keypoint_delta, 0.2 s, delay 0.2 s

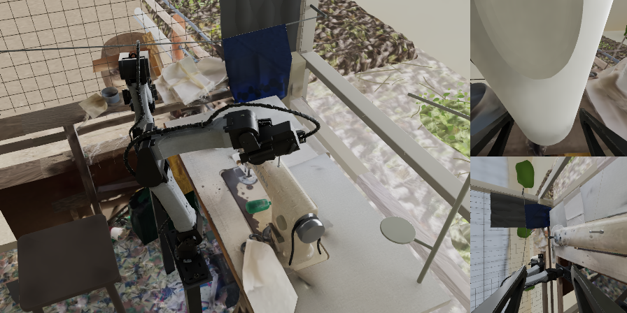R 76 748 936, 15 42 90, 14 89 -44, 65. L -408 1005 1547, -35 32 88, 93 3 36, 93. Camera 1100, 0 66 75, 100 0 0

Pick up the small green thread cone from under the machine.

R500500500499496502501504498 L507467481504477509495482505
